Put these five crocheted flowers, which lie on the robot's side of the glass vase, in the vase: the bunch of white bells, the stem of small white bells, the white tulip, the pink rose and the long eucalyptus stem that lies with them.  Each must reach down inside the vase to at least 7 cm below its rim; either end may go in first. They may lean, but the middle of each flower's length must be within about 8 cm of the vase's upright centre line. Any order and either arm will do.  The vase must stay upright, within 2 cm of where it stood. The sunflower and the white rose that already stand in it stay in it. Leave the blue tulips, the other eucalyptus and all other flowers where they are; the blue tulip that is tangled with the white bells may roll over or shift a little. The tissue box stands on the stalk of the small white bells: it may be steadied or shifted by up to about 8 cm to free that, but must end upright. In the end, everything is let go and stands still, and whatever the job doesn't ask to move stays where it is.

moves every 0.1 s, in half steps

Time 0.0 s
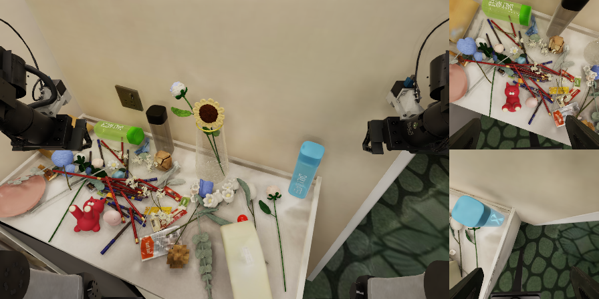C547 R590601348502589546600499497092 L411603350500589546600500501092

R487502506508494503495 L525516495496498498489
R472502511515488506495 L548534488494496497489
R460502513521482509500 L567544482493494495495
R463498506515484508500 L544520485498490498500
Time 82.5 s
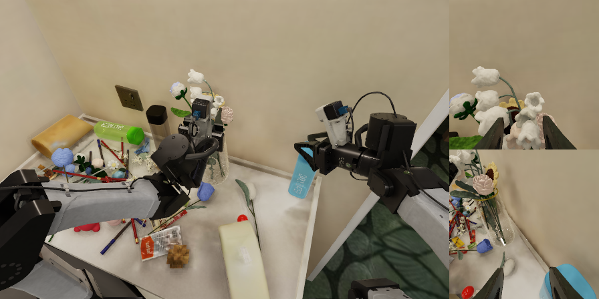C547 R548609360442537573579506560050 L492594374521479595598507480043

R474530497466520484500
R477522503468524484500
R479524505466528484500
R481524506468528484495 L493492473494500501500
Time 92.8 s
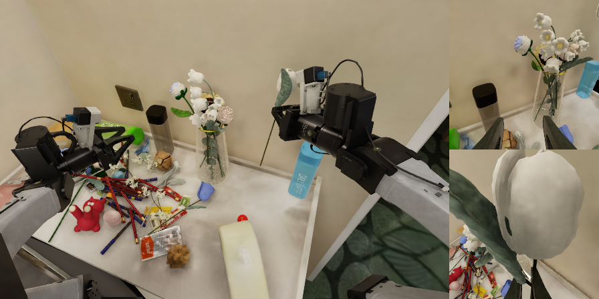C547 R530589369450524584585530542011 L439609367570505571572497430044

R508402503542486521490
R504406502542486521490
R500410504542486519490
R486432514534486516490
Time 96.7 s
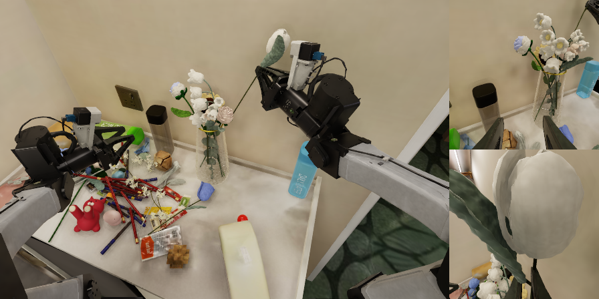C547 R519571381443477579574526562011 L439609367570505571572497430044

R462514517499494508490
R456530529493494507490
R466544532490494503490
R476548529490492503490
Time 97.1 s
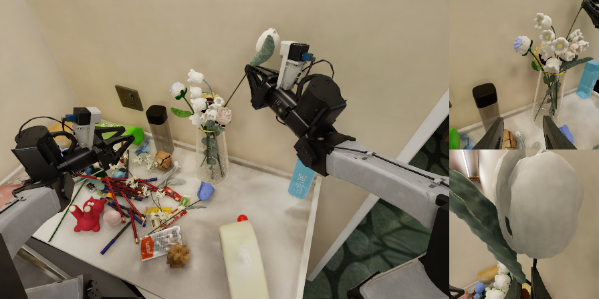C547 R513572383441474576571528565011 L439609367570505571572497430044

R480556528490486501490
R480568530490480499490
R474588531486474496490
R476600531487472494490
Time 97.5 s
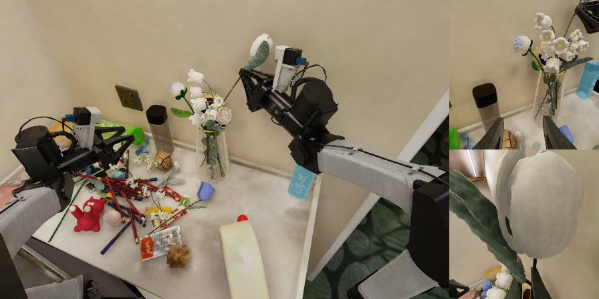C547 R510576386435472570564530571011 L439609367570505571572497430044

R473606523487474492490
R472612517487478492490
R471620510485484490490
R471628510485488490490
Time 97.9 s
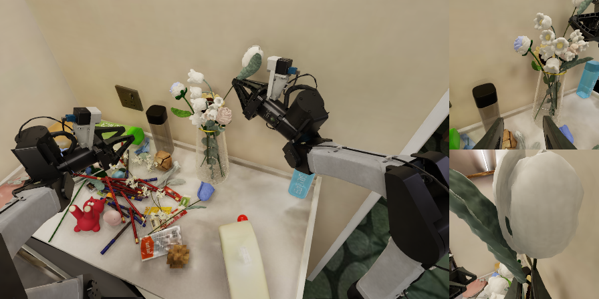C547 R506583386427470561554529579011 L439609367570505571572497430044

R480612514485492490490
R482616518483496488490
R482610514485496488490
R484606514485498488490
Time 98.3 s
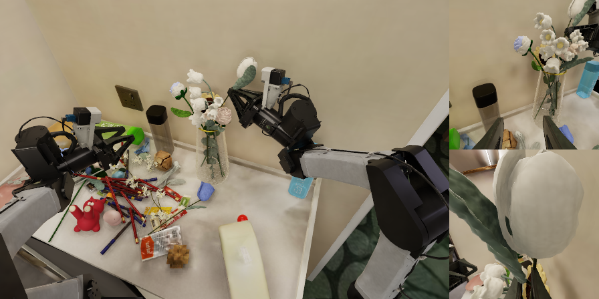C547 R503589387425471559552529581011 L439609367570505571572497430044

R488596513485498488490
R488594513485500488490
R489592511487500490490
R489594511487498488490
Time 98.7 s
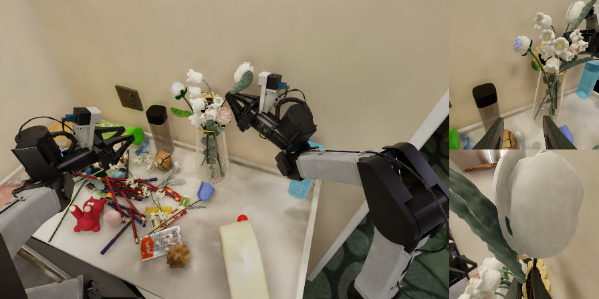C547 R501593387424470557550528582011 L439609367570505571572497430044

R488596513485498488490
R490596513485500488490
R491594511485500488490
R493592511485500488490
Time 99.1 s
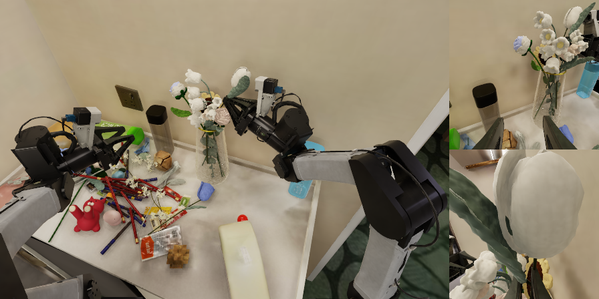C547 R500596387422471556549528583011 L439609367570505571572497430044

R495586511485502488490
R497580510485502488490
R499578510485502490490
R499578512485502490490
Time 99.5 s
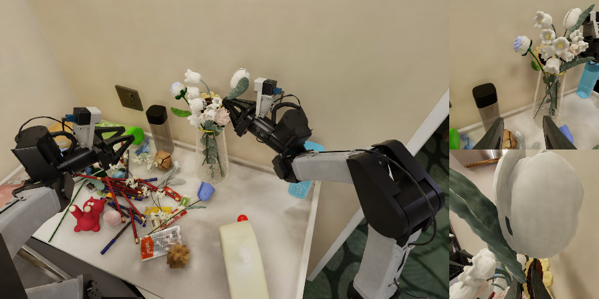C547 R500597387422471555548528583011 L439609367570505571572497430044

R499578512485502488490
R499576512485502488490
R499572510485502490490
R499562510489502491490
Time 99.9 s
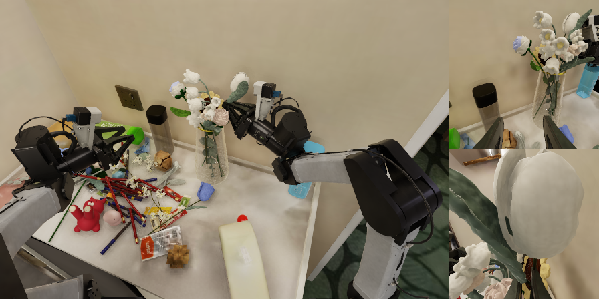C547 R500600387422472556549529582011 L439609367570505571572497430044

R499552508491502491490
R499542508493502493490
R500516502
R500510500
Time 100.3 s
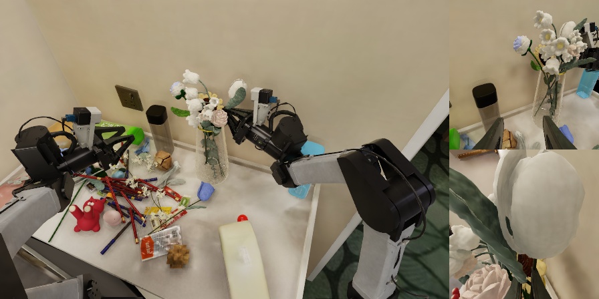C547 R499606387421476557550530581011 L439609367570505571572497430044

hold
hold
hold
R500496500
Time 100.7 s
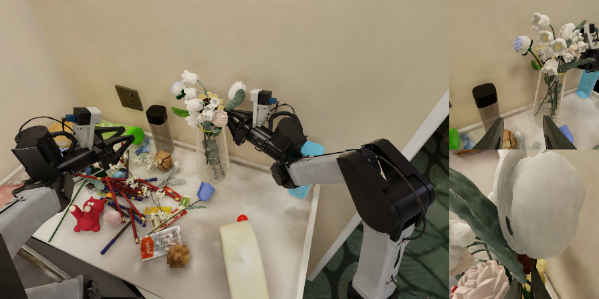C547 R499607387421477557550530581011 L439609367570505571572497430044

R502492500
R502490500
R502490500
R502490500
R502490500
R502492500500500500514
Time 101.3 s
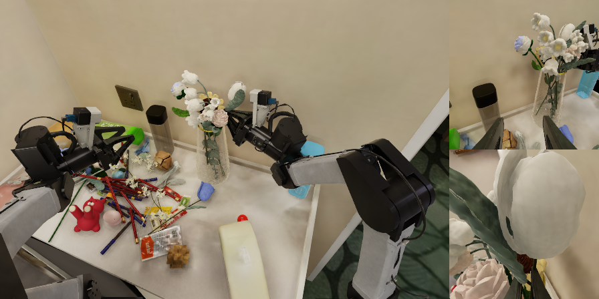C547 R499607387421478557550530581011 L439609367570505571572497430044

R502492500500500500514
R502488500502500502511
R502470498507500507500
R502470498507500507500
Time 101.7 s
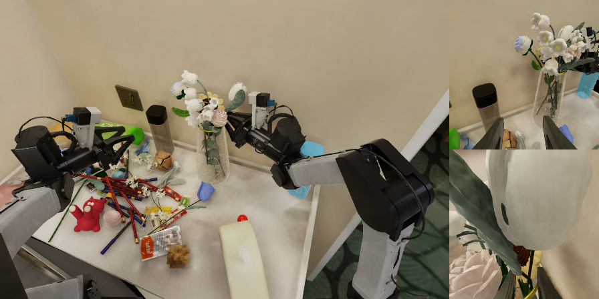C547 R499610388421481558551531580024 L438609367570505571572497430044

R502474498505500505500
R500478498
R500478498
R500480498
R500480498
R525474481498498498500
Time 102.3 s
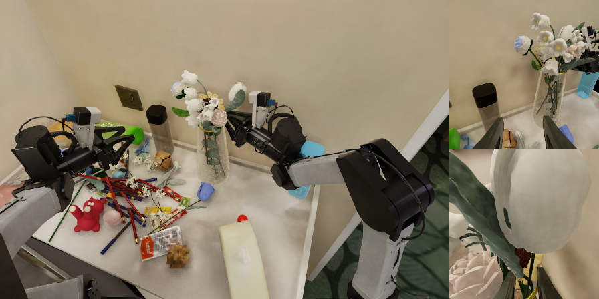C547 R499609388421480558551531580024 L438609367570505571572497430044

R547470465493498489500
R549472462493500489500
R552476452496498485500
R553500448491498479500
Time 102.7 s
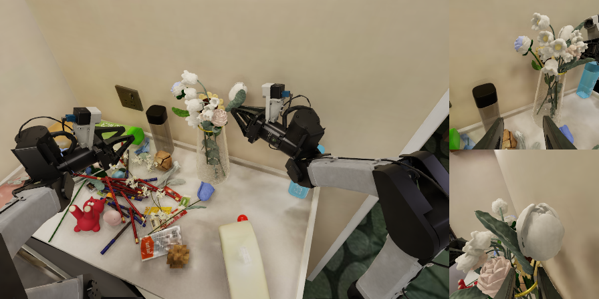C547 R507603383421487560554533578024 L438609367570505571572497430044

R541512459492498481500
R544498455503496476500
R546508451502496468500
R537512460503496472500
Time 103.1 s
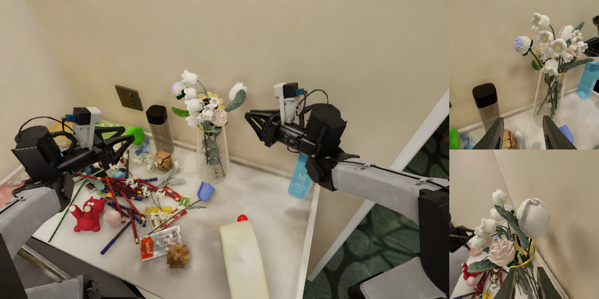C547 R515602378421498561557531576024 L438609367570505571572497430044

R533500460513494473500
R529512463510494469500
R532514466510494469500
R520502472513494477500
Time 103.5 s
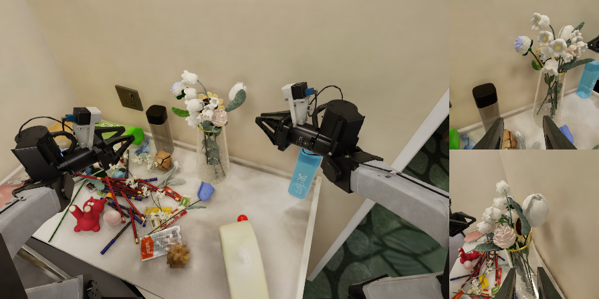C547 R522600372420508560560520577024 L438609367570505571572497430044

R515498476515494480500
R513502479510494481500
R516498482510496483500
R514492484512496485500
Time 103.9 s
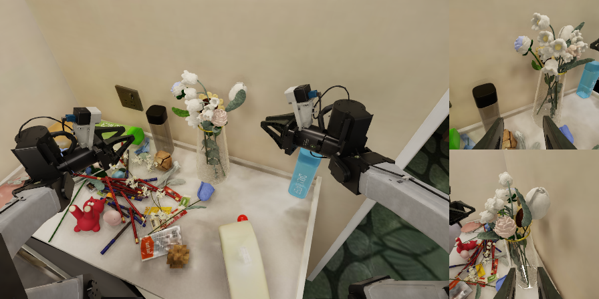C547 R524601370421512559561514578024 L438609367570505571572497430044

R512488483512496485500
R512488485510496485500
R512484485512496485500
R509484489511496489500
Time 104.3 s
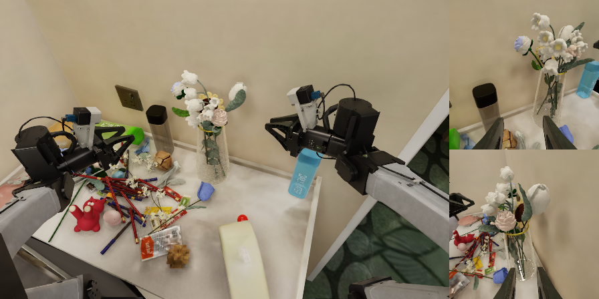C547 R527601368421517560561507579024 L438609367570505571572497430044

R503486490509496493500
R501490494507496495500
R499492496504496497500
R499492496504496499500
